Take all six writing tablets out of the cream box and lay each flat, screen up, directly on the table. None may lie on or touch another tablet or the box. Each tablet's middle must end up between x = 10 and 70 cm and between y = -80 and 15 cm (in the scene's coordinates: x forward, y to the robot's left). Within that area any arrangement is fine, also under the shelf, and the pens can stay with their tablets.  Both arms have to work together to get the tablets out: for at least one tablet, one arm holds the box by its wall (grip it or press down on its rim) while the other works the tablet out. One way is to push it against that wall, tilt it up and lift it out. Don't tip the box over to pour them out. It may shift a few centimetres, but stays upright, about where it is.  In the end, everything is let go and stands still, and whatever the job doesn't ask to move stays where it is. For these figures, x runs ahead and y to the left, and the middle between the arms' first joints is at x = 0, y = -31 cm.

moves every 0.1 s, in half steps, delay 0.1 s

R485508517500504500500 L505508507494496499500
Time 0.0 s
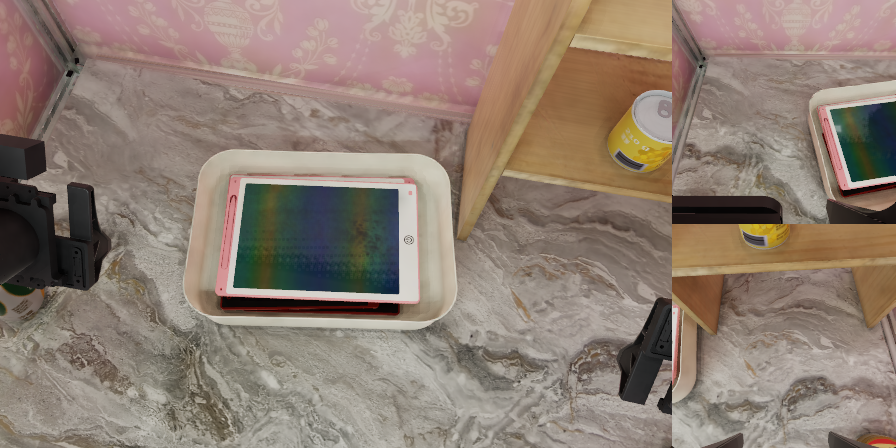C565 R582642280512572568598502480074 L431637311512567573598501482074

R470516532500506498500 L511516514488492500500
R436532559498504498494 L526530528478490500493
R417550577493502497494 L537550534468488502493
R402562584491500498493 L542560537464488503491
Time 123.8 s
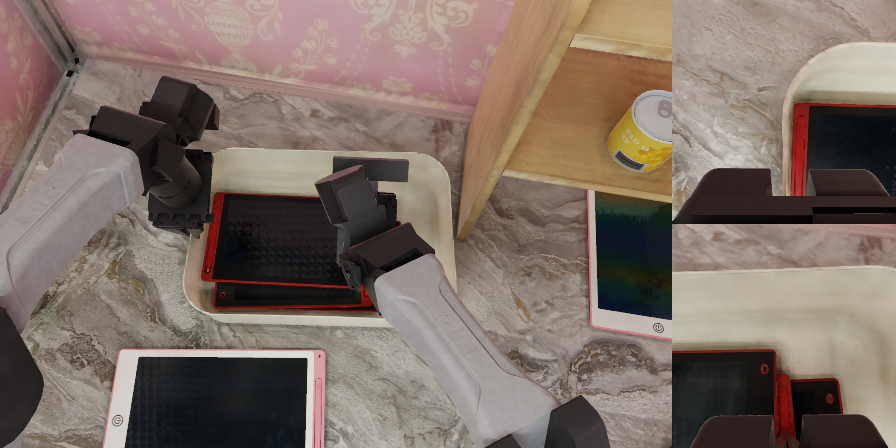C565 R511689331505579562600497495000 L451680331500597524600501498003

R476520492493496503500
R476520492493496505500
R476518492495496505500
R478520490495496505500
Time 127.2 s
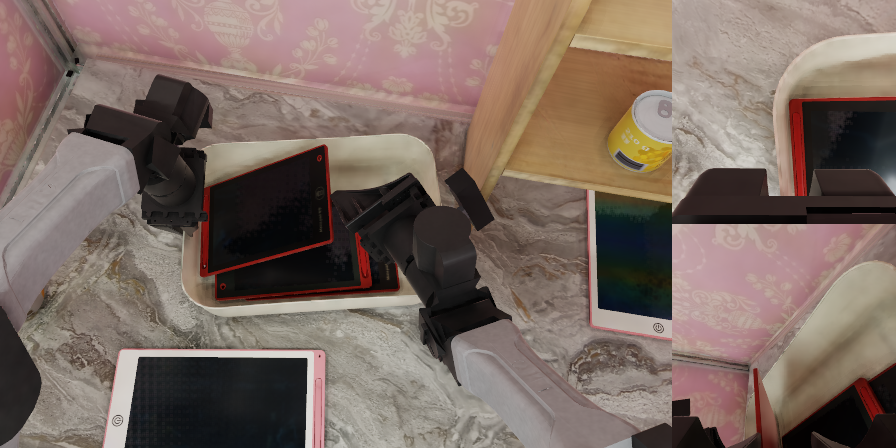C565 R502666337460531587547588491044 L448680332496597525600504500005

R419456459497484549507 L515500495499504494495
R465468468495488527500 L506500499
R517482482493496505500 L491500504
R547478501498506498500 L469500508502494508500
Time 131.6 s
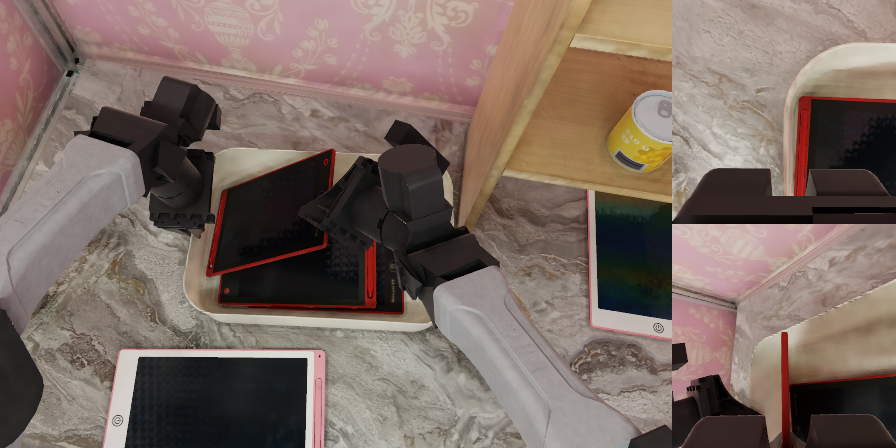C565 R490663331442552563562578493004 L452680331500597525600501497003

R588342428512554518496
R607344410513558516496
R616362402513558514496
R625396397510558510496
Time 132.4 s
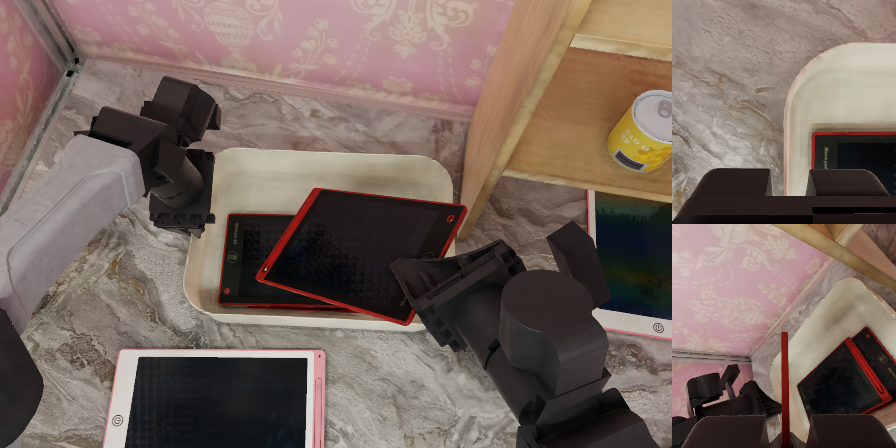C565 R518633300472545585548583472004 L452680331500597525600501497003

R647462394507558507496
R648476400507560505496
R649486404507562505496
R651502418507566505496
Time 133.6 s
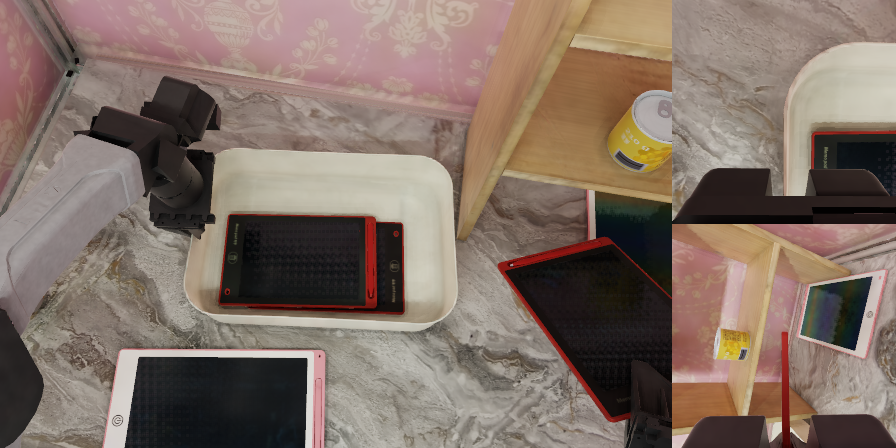C565 R572633277541539583513587452004 L452680331500597524600501497003

R518514488502512502496
R516514489502512500496
R516516487502510500496
R512512490502508500496
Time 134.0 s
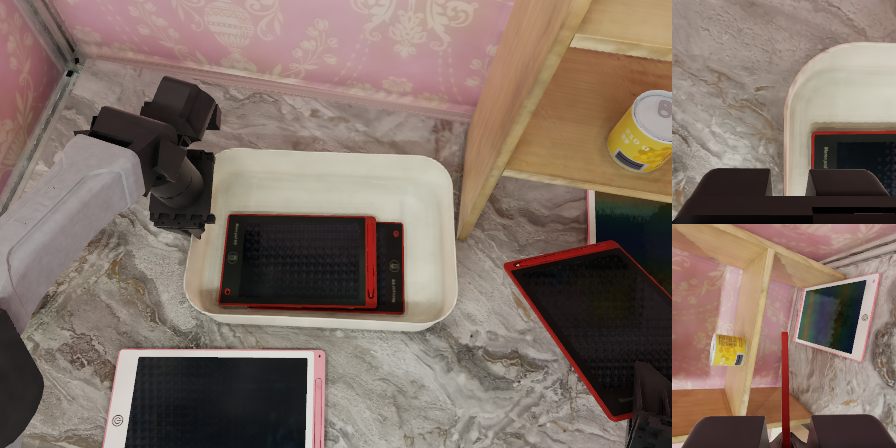C565 R573634277542539582512587452004 L452680331500597524600501497003

R506500491
R503492495
R502494498
hold
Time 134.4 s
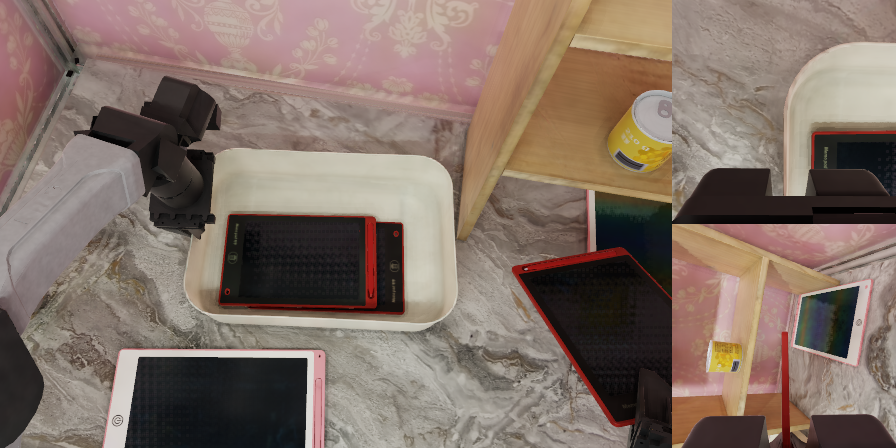C565 R575635276546539580510587452004 L452680331500597524600501497003

hold
hold
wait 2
R505512526502508502496
R509524549504516501496
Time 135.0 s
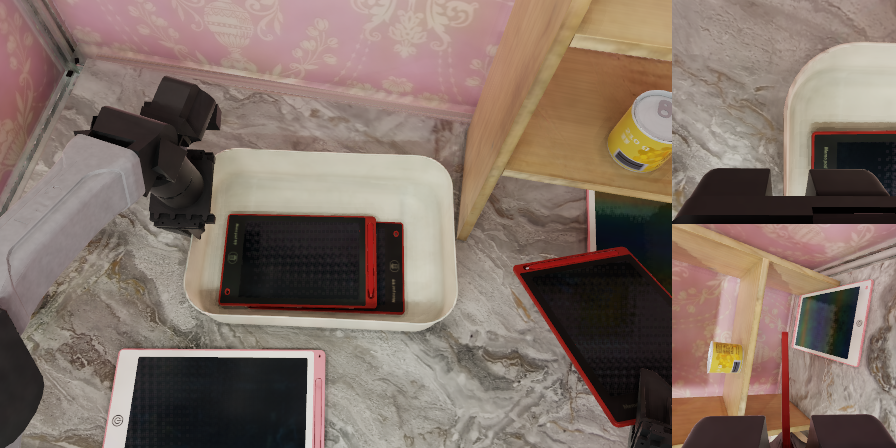C565 R575636276546538580510587452004 L452680331500597524600501497003

R510550584502526502496
R507574600498530502496
R503582611498532502496
R505576611500534502496
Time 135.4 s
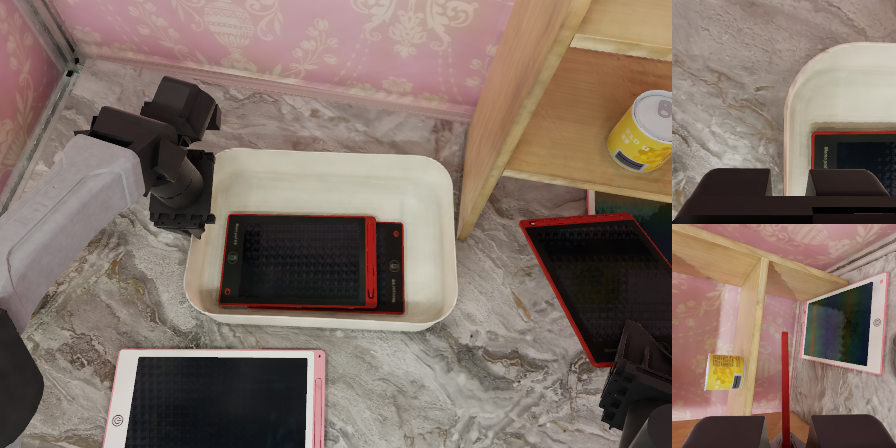C565 R576642291555535576504590456004 L452680331500597524600501497003

R500558618508532500496
R496534627516530501496
R486532631518526501496
R480544630515522501496
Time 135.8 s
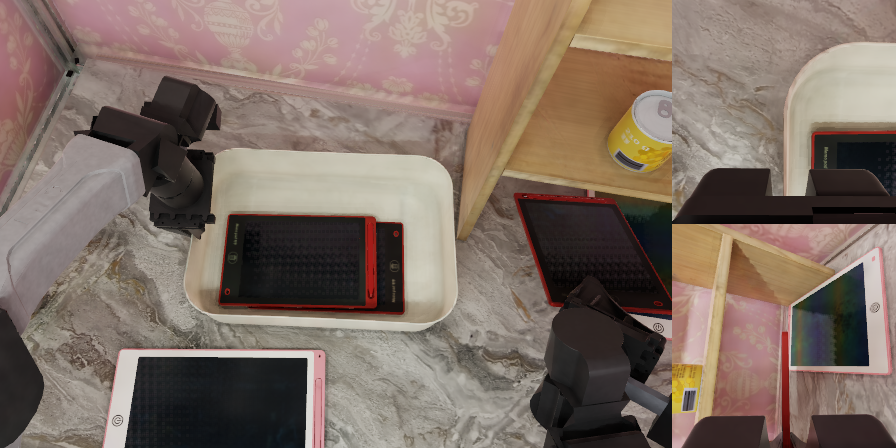C565 R576658309565535567498589455004 L452680331500597524600501497003

R474556627510516500496
R467562624508512500496
R471556595508506500496
R476550566506502501496
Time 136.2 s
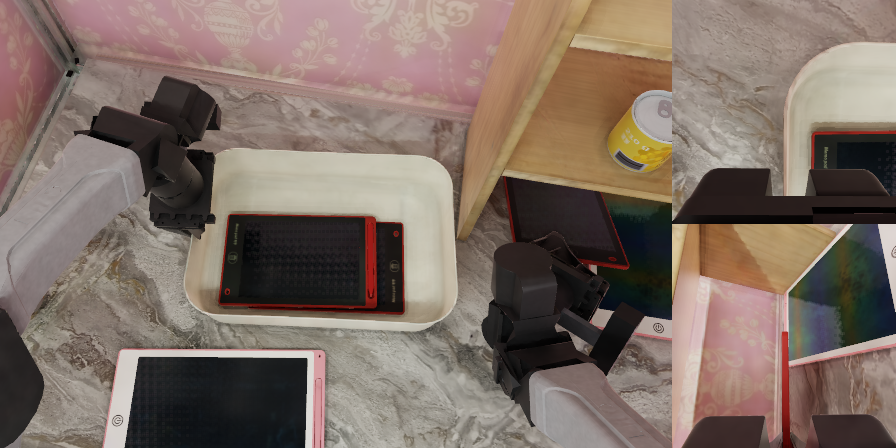C565 R573670329570534563495590457004 L452680331500597524600501497003

R485526538
R486508525
R484518511490500502522
R480534504479498506522
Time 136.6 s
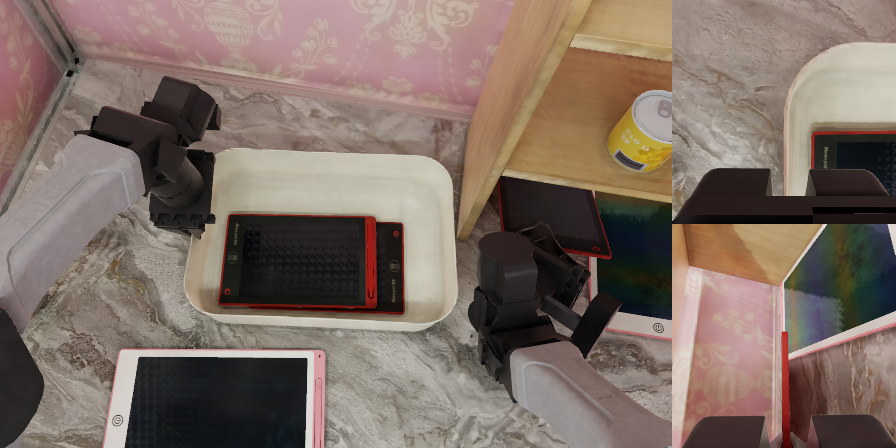C565 R572675333571533562493591459006 L452680331500597524600501497003

R478550492471498508525
R475554486471496510500
R473552489473496509507
R473550489475496509500
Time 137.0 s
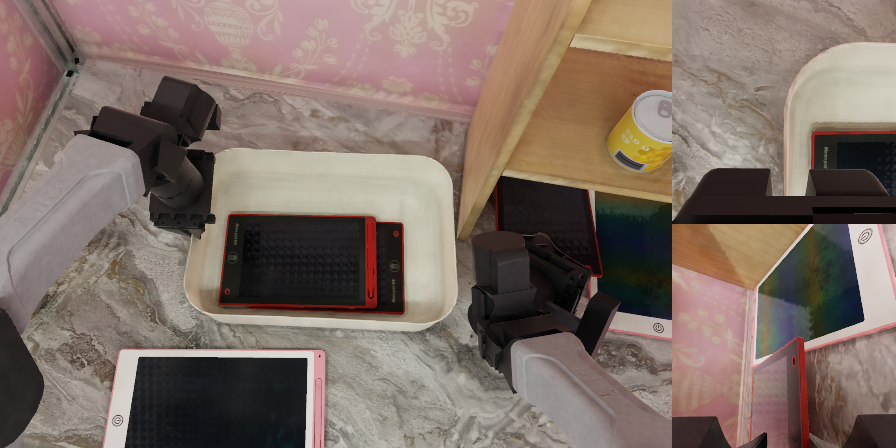C565 R573682327572545553491582443033 L452680331500597524600501497003

R469524467487496507500
R466504439495496505500
R468470437494496503500
R474428458498496502500
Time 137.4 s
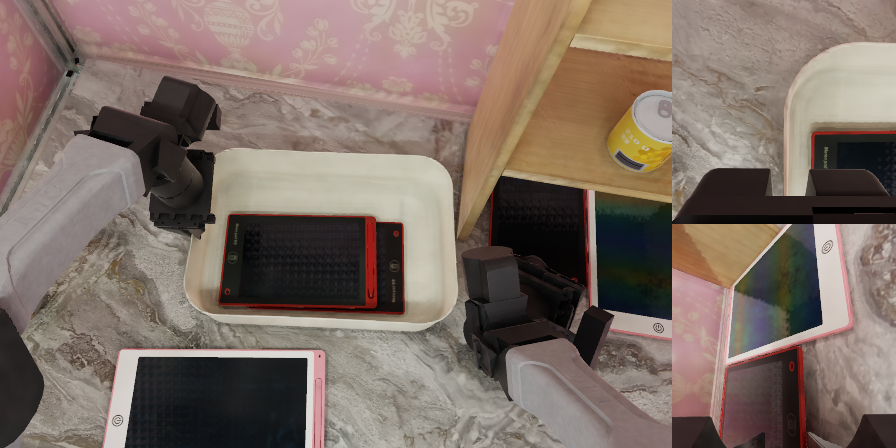C565 R571687321571551549490576436036 L452680331500597524600501497003

R482422493507496503500
R486450503507498503500
R488484502
R488496500
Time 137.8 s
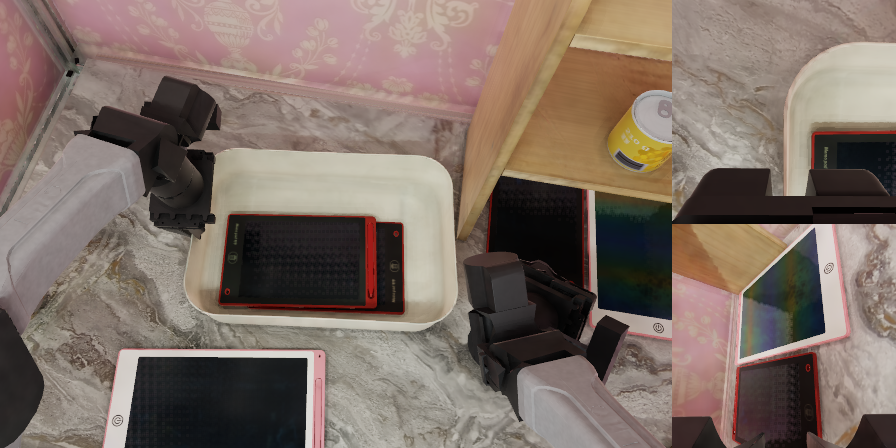C565 R569678316570552549489576436036 L452680331500597524600501497003

R487494505
R487494505
R489492506
R491490508
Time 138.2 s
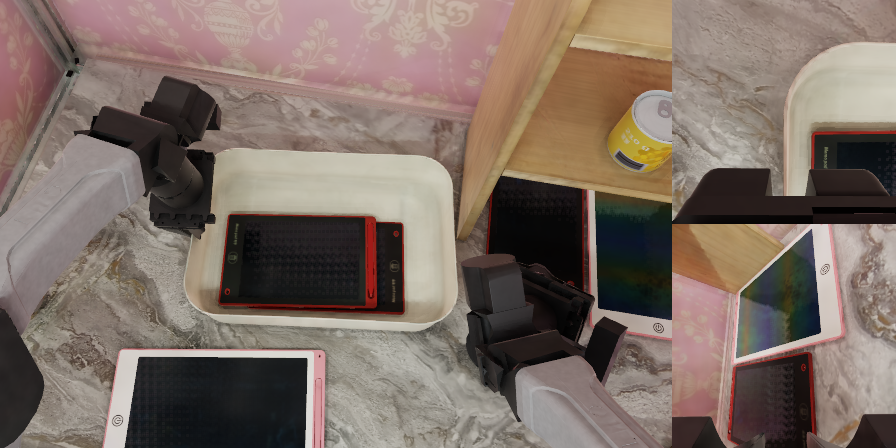C565 R569679315570553549489575435036 L452680331500597524600501497003

R495492507
R497494505
hold
hold
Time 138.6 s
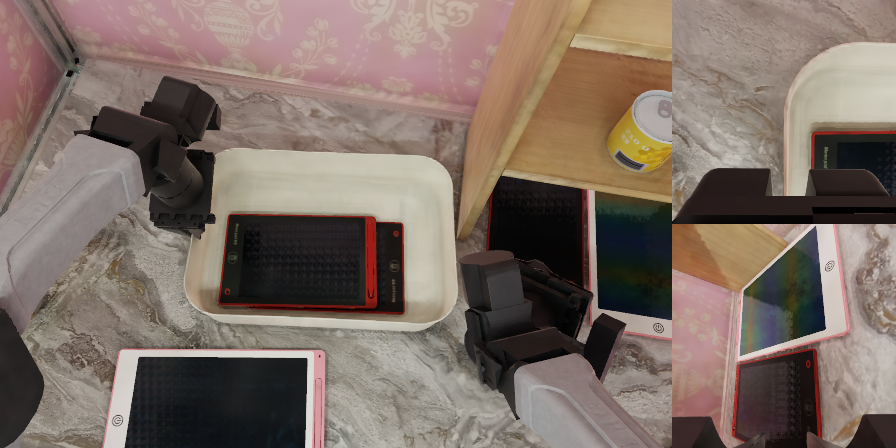C565 R568678316569552550489576435036 L452680331500597524600501497003

hold
R486484501489482498500
R474468501481466496500
R454450505474446491500
R443436509471434487500
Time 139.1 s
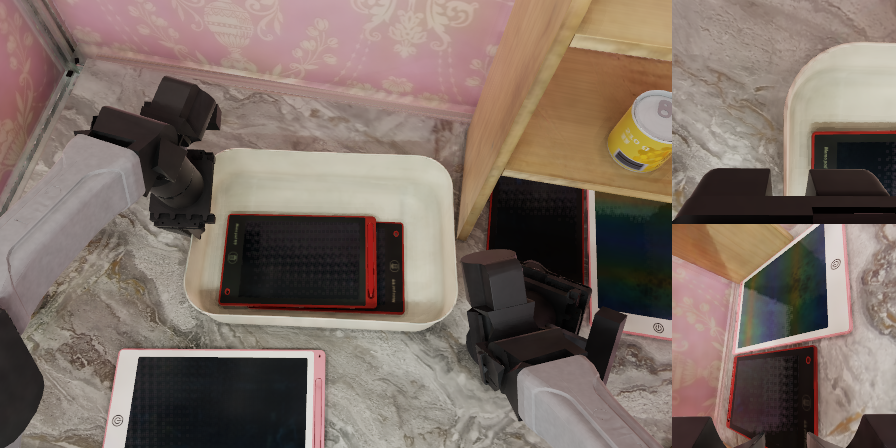C565 R566676316565555552496572430036 L452680331500597524600501497003

R432444509468430482500
R426458506467428476500
R419474501468428472481
R418482499470428469481
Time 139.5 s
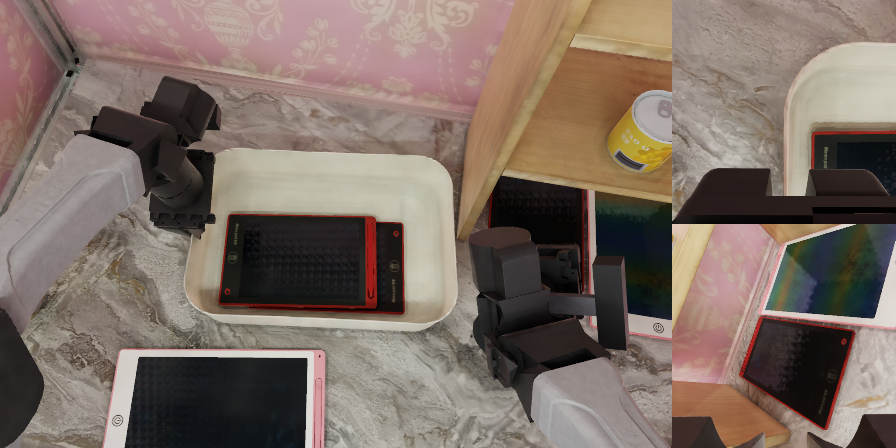C565 R556667318551558564525561425030 L452680331500597524600501497003

R416486500472430469481
R415490502474430468494
R415504504473430466491
R417524504471428467500
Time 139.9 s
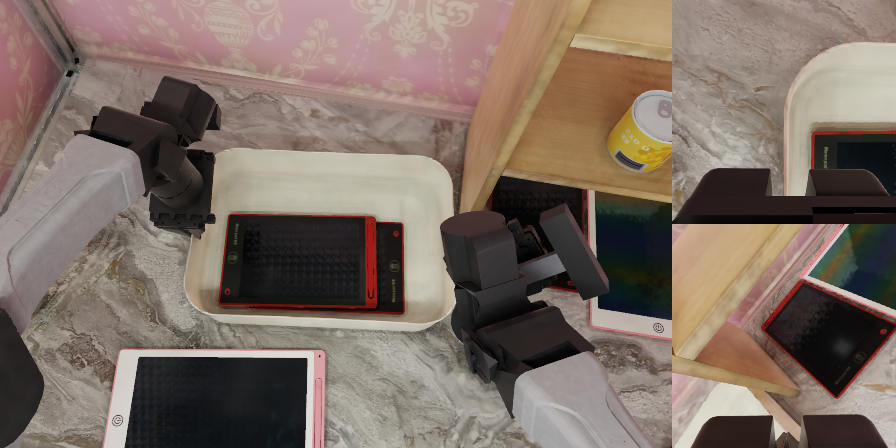C565 R544662319537560571554548431000 L452680331500597524600501497003

R422548507469428465500
R428566506467426466500
R434576509467426466500
R439576512467426466500
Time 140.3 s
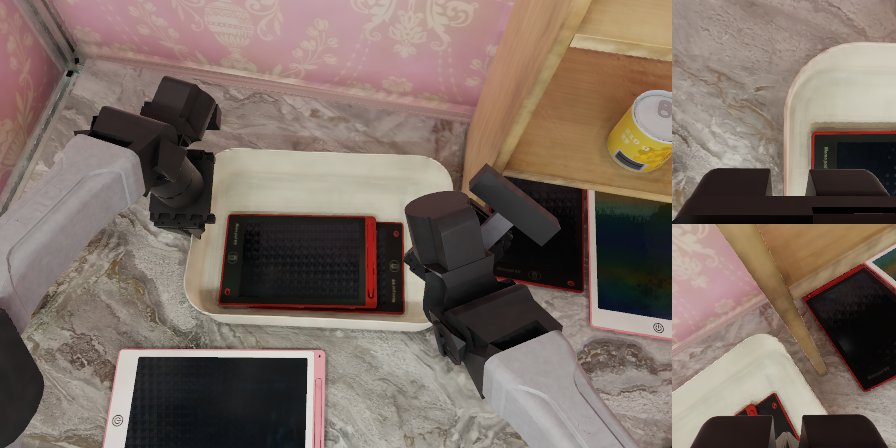C565 R530662321518564574583530453000 L452680331500597524600501497003

R448582518469428467500
R455588521471430467500
R469598518472442471500
R479604516474452472500
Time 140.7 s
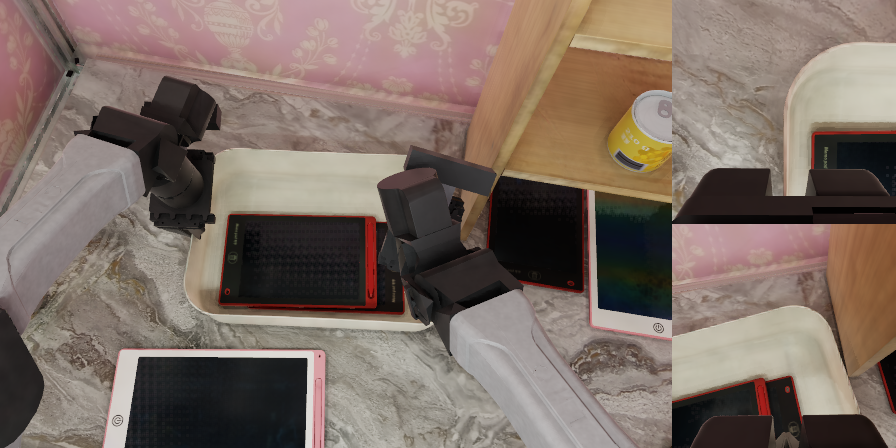C565 R523669324506571570596514478000 L452680331500597524600501497003

R487606509482470481500
R492602502488486490500
R493586497493494495500
R498580488491496496500
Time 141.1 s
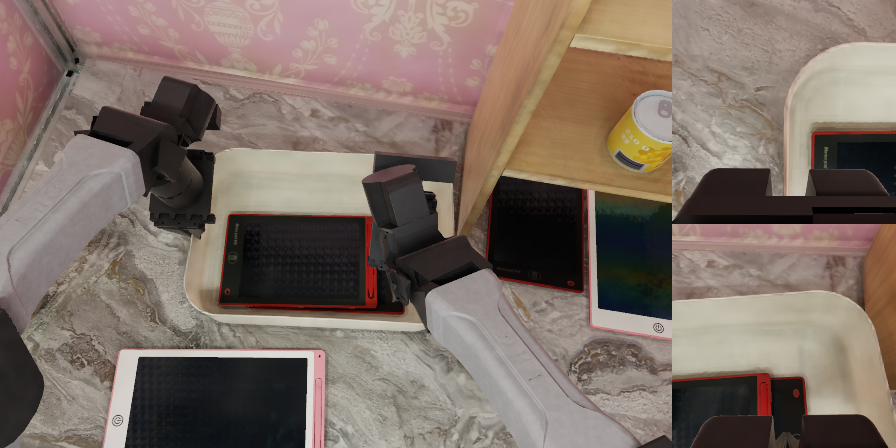C565 R519679328501575566600505494000 L452680331500597524600501497003

R504578481487496494500
R508578478484496493500
R508574478484498493500
R508570478486498492500
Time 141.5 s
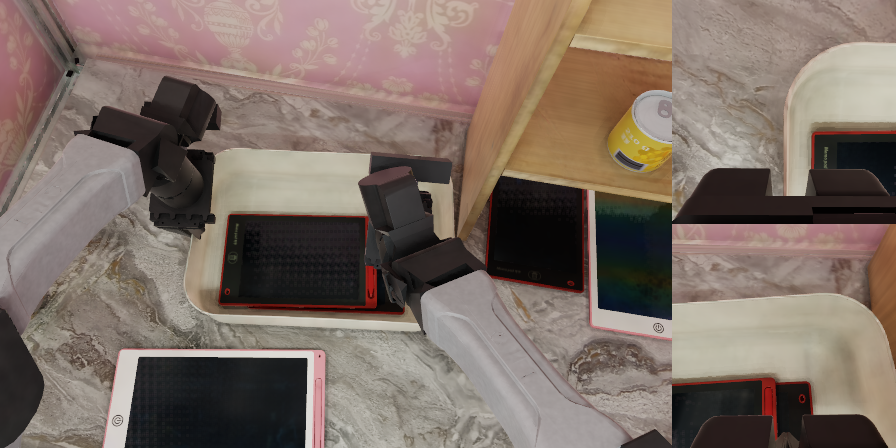C565 R518681329500574567600505495000 L452680331500597524600501497003

R508568478487498494500
R508568478487498494500
R508560480487498494500
R506536489491498496500
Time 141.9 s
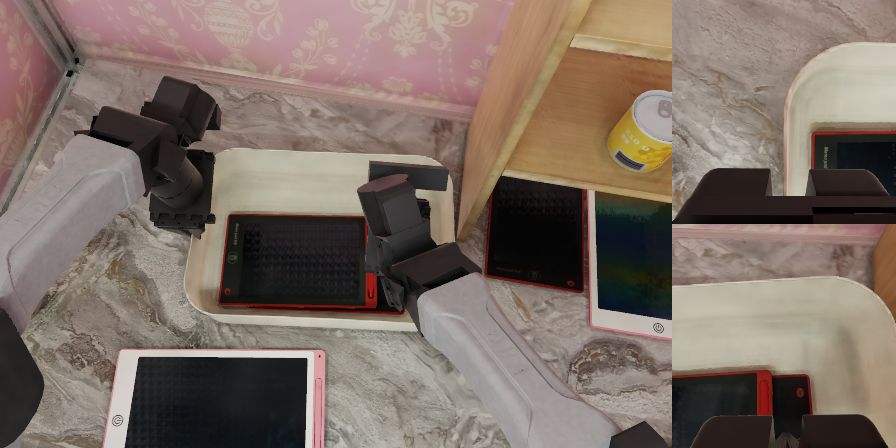C565 R519686327501577564600503495000 L452680331500597524600501497003

R502510498
R500494500
R500492502
R500494502
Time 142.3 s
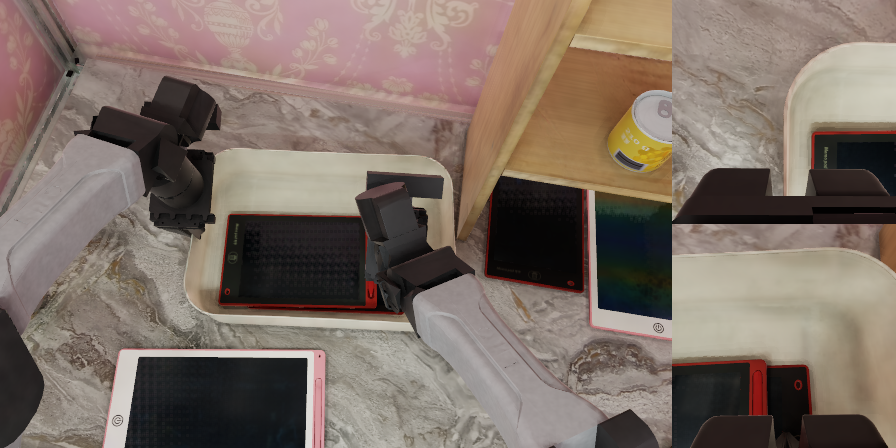C565 R520690326502579562600501495000 L452680331500597524600501497003

R500492502
R500492502
R500494502
R500494502
R500494502
R500494502
R500494502
R501506496498500498500
R500520490493502497500
R488518492493502497500
R477518494493502497500
R460516502
R447516508
R436518508
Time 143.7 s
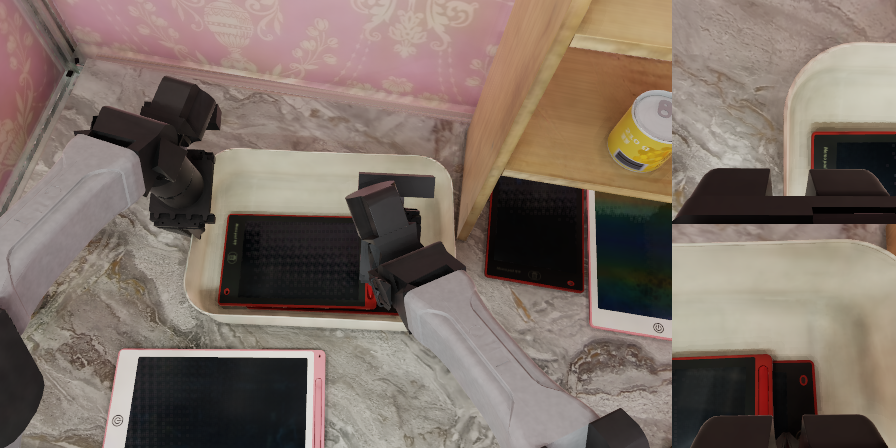C565 R517690325503581559600499496000 L452680331500597524600501497003

R432518507500502502500
R450518505
R470518504
R475518499
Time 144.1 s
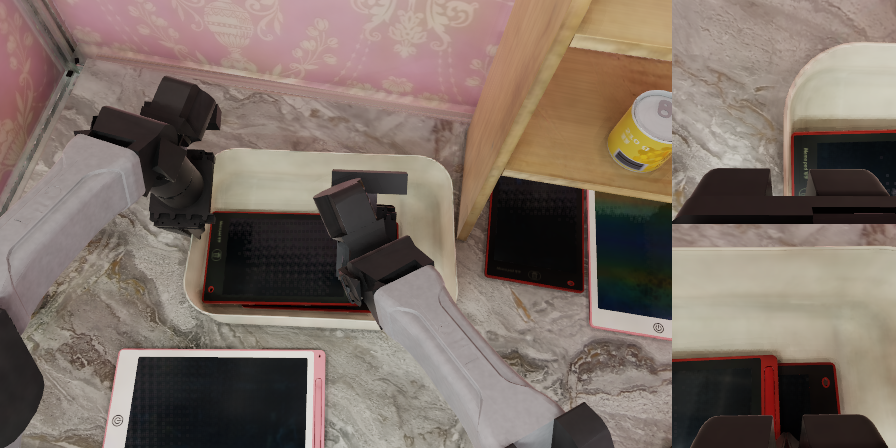C565 R511690326505580560600497496000 L452680331500597524600501497003

R475518499
R475518499
R477518496
R481518496
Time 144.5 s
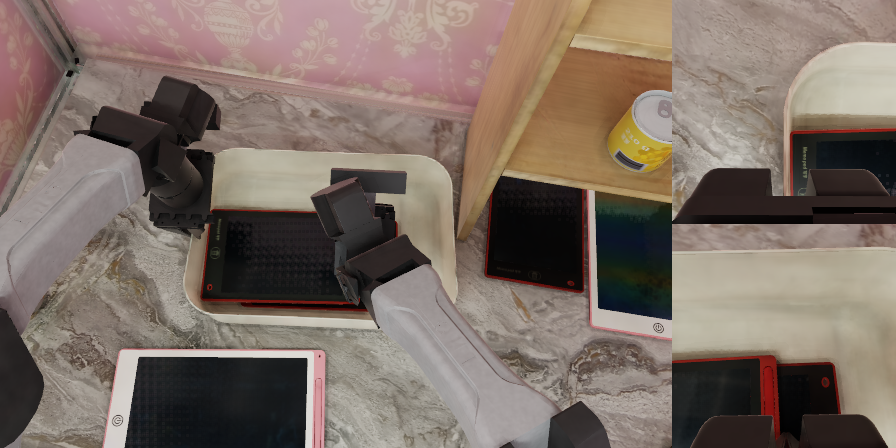C565 R510690327506579561600497494000 L452680331500597524600501498003

R482518493
R484516491496496503500
R486516490496496503500
R486516490496496503500
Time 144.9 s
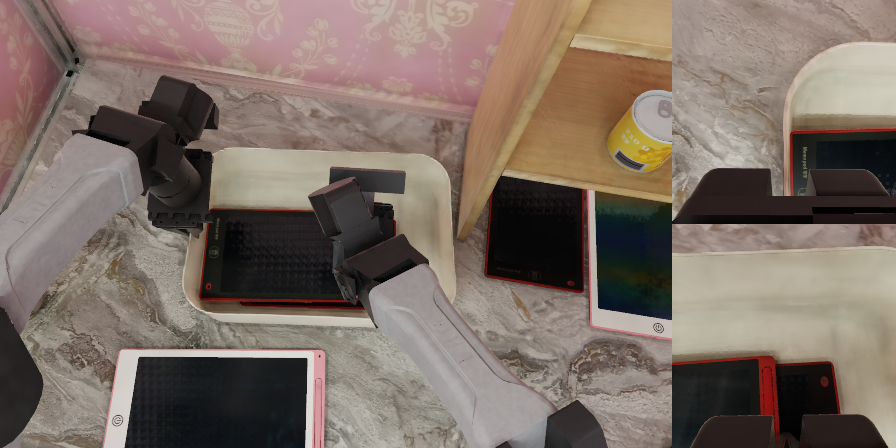C565 R510690327506579561600498493000 L451680331500597525600501498003

R486516490494496503500
R486516490494496503500
R486516490496496503500
R488516488494496503500
R488516488494496503500
R488516488494496503500
R476494490502496522500
R464472495511494539500
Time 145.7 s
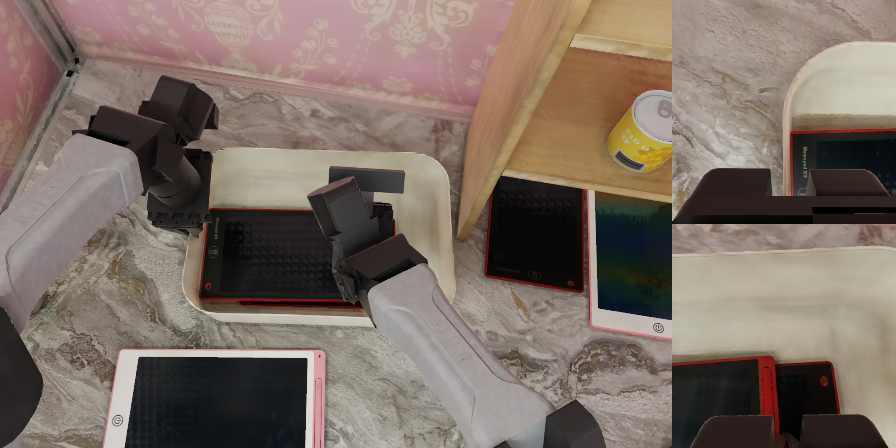C565 R510690328506578562600498493000 L451680331499597525600502498003

R465460486513496555500 L506500497
R469450475510496563500 L513498493497504494497
R468430472512498571514 L515498493497504494497
R466408470515498579507 L515498493497504494497
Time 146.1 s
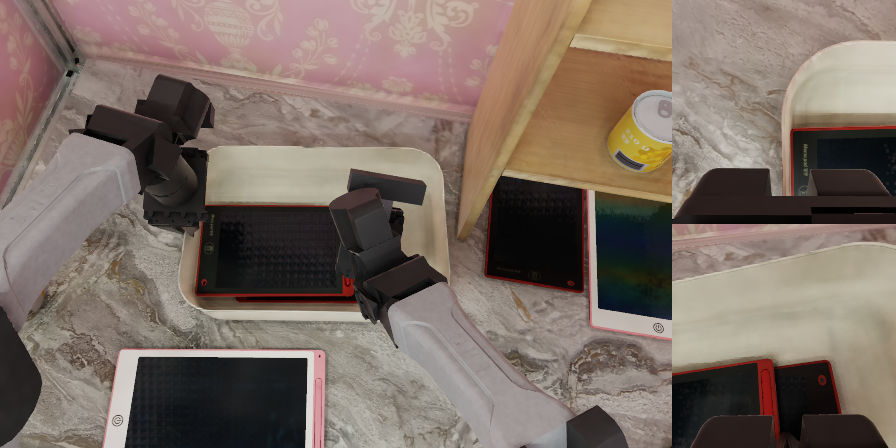C565 R508690330493571570598519491000 L449680332497597525600503499003

R462392471513496577512 L515498493497504494497
R454378472511492577506 L515498495497504494497
R451364479510490575516 L518498497499502494496
R441352481513488577511 L518498497499502494496
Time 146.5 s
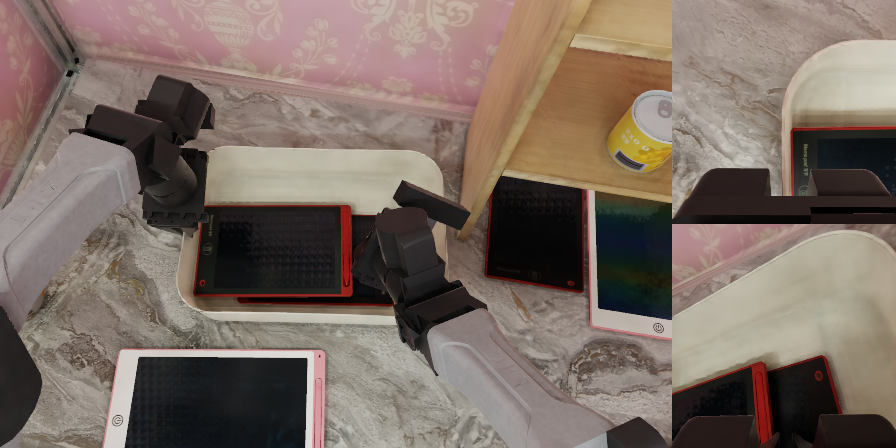C565 R509689328480564574588545486010 L449680331497597525600504498004

R433348480513486577517 L518498497498502492496
R426350475513484577512 L520498496498502492496
R421358470510484575516 L524498495498502492496
R419376462508482572510 L527498495498504490496
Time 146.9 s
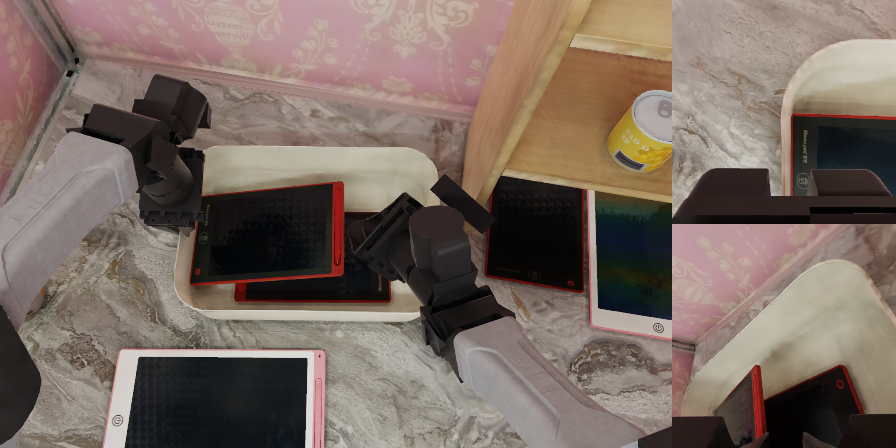C565 R506676332464548580566574485031 L447680332495597525600506500004

R419396461505482566516 L531498494498506490496
R425420459500486561510 L533498492498506488496
R427444461498486553513 L533498492498506488496
R434468466497490547507 L531498492498506490496
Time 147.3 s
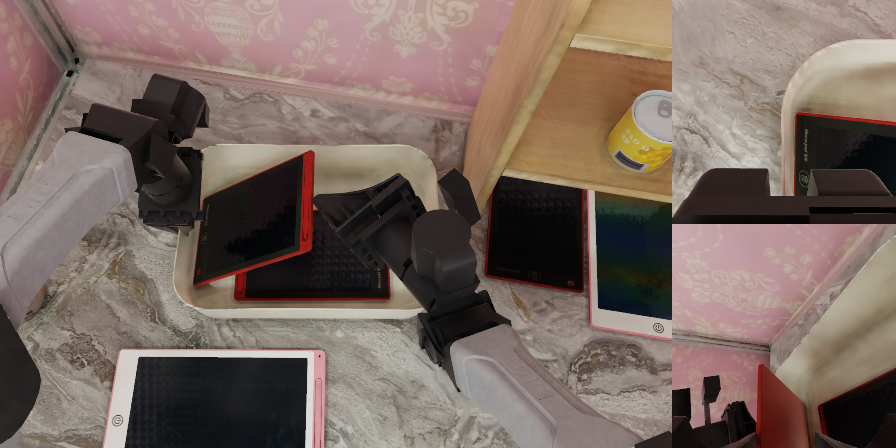C565 R494659331446523581534594496052 L448680332496597524600504500004

R490480481495498525505 L521498494499506494496
R549468503495508507500
R564456514502512500500 L487496505
R563448519508514498500 L483496507503498506498
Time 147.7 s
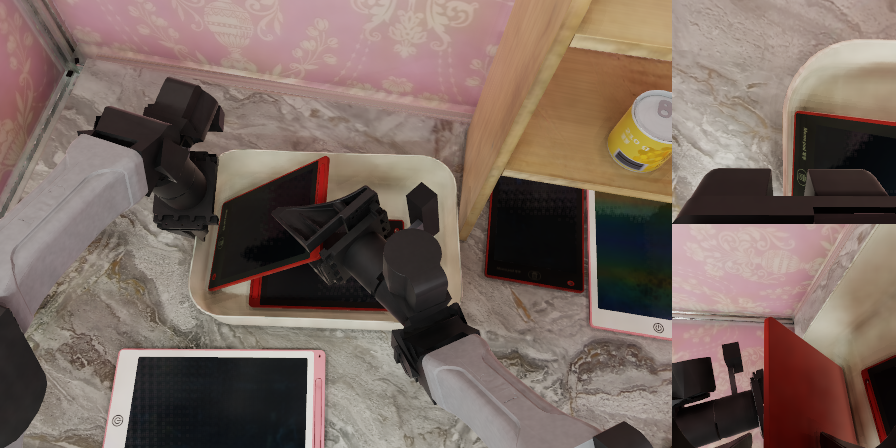C565 R484659326436518574520598494059 L453680330502597523600498497002

R554442518512514500500 L483496507503498506498
R550442517512514498500 L483496507503498506498
R552442516512516498500 L483496507503498506498
R552440518512516498500 L485496505
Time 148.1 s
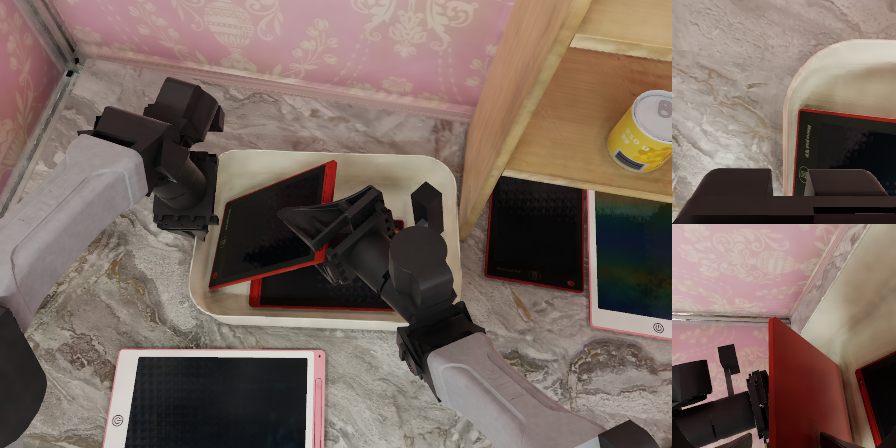C565 R485660326435520574521598492059 L453680330502597523600498497002

R546438516512514500500 L487496505
R531440512514512499500 L489496504
R516456507512508500500 L491496504
R505480503506504499500 L491496504
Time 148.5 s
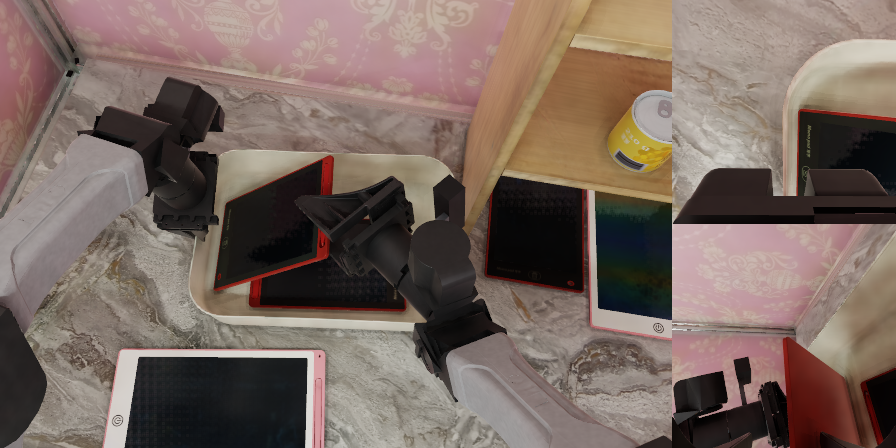C565 R491653328439517578520598495059 L453680330502597523600498497002

L491496504
R500510500 L491496504
R498510500 L493496503
R498508498 L493496503
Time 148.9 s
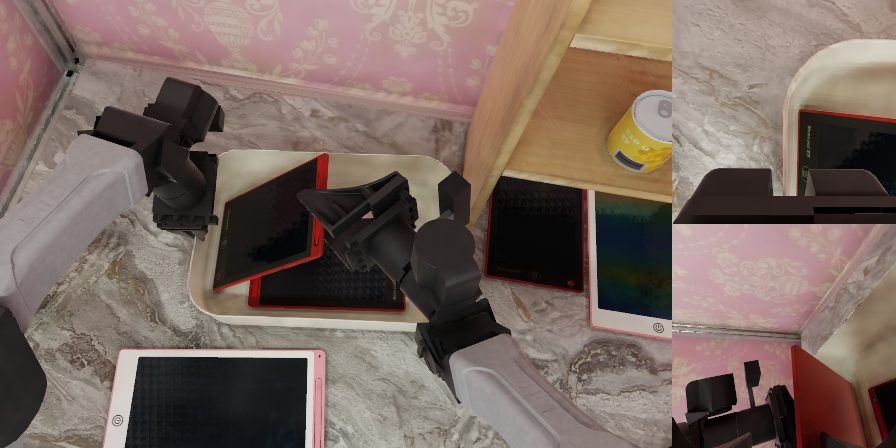C565 R491651328440515579520598497059 L453680330502597523600499497002

R498506498 L494496503
R498506498 L496496501
R498506498 L496496501
R498506498 L498496500
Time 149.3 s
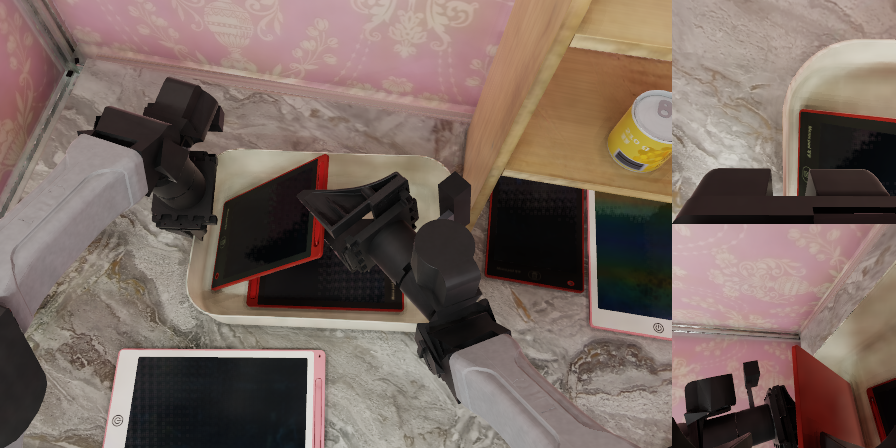C565 R491652328441515579521598497059 L453680330501597523600500496002

R498506498
R498506500
R498506500
R498504500
R500504500
R500504502
R500504500
R500504500
R500504500
R492522502502490479492
R484540503504482456492
R481540506502474445491
R480518514508470444492
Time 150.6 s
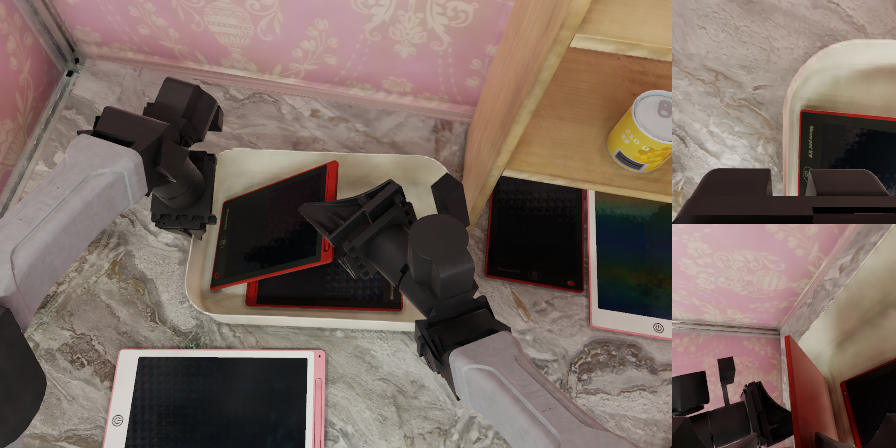C565 R492659327441529575534594491047 L452680331500597524600501497003

R487504515507470450491 L506498499
R492500514504474456495 L508498498
R492496512503480471487 L508498498
R490492512505486483492 L508498498
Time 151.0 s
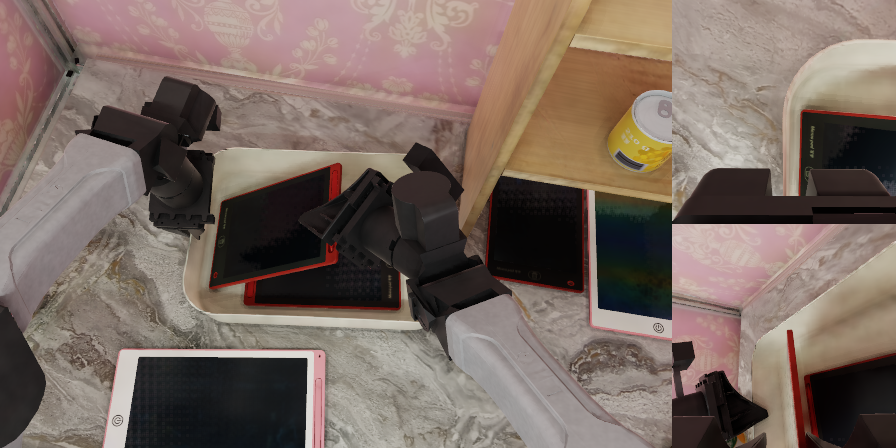C565 R492663327443549566558581491031 L451680331499597524600502497003

R488490510504490491487 L508498498
R487492509504492497492 L508498498
R487492509504494499481 L506498499
R487494507502494502486 L506498499
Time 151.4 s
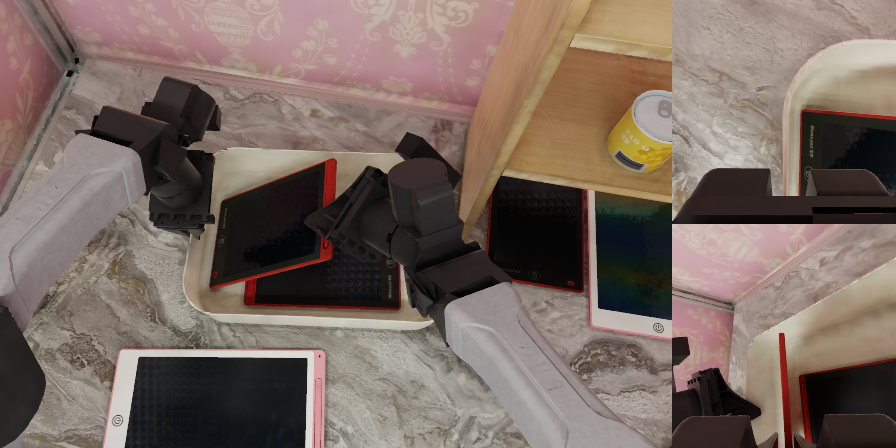C565 R492663328443552564563577493009 L451680331499597524600502497003

R487492507502496502495 L506498499
R491498504 L506498499
R492500502 L506498499
R492500500 L504498499
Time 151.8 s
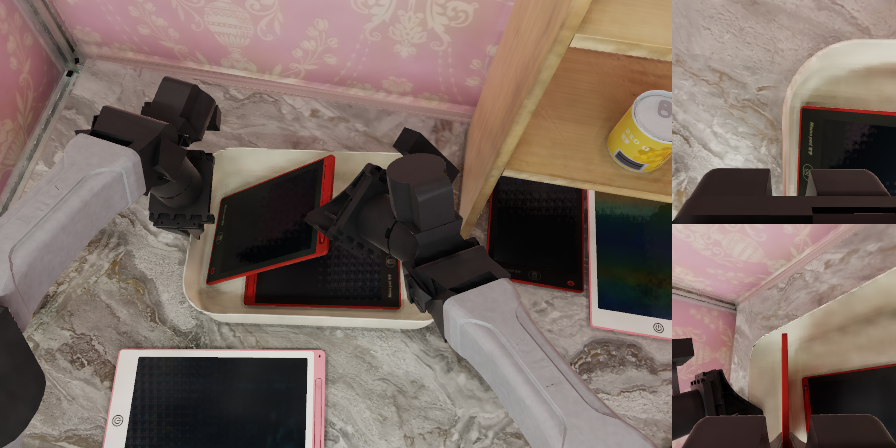C565 R492662329443551564563577494004 L451680331499597524600502497003

R498480498501504504496
R504460497501510506496
R523432492502522512496
R540404484503534518496
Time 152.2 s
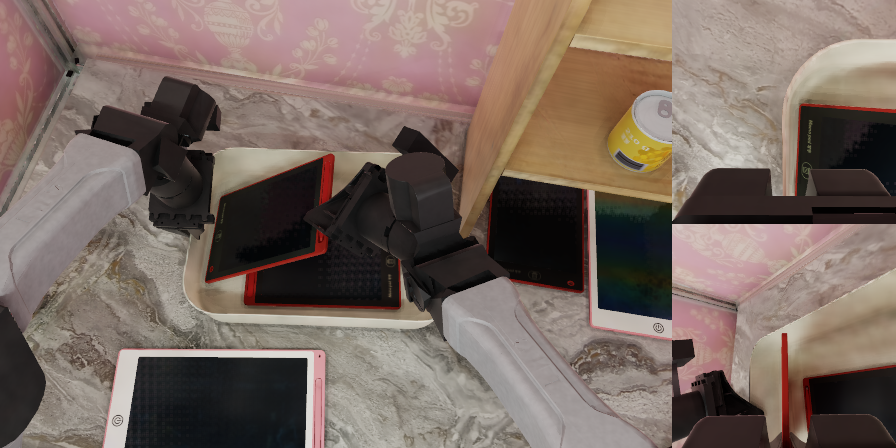C565 R491662329443551564562578493004 L451680331499597524600502497003

R574374461505536526496
R598346449512534532496
R614346423515518536496
R629366408513506536496
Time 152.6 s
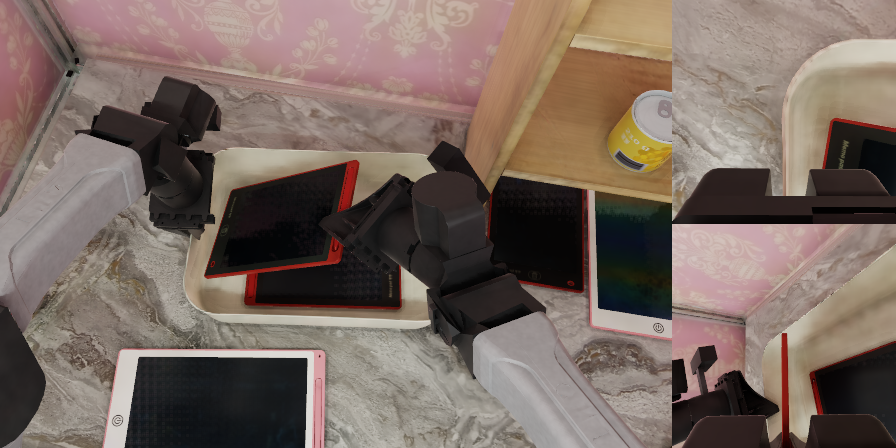C565 R499650322447546571554583486004 L452680331500597524600501497003

R624406384508486531496
R612434364508470529496
R600458353510458522496
R594468343514450518496
